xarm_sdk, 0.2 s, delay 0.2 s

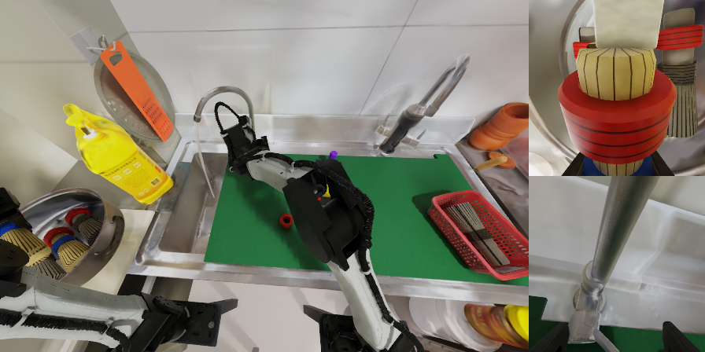R 544 77 80, 87 -10 -49, 4 -96 27, 72. L 149 582 186, -15 17 -97, 83 -51 -22, 38. Camera 78 -2 556, 55 7 -83, 7 -100 -3
right.set_servo_cartesian([544.2, 77.0, 80.0, 151.6, -56.2, 26.6])
right.set_gripper_position(653)
left.set_servo_cartesian([149.3, 582.0, 185.9, -167.4, -3.9, 57.8])
left.set_gripper_position(347)

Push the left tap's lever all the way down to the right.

right.set_servo_cartesian([554.2, 81.3, 100.9, 153.1, -60.1, 25.2])
right.set_gripper_position(650)
left.set_servo_cartesian([125.8, 613.1, 137.0, -162.5, 0.0, 61.8])
left.set_gripper_position(0)
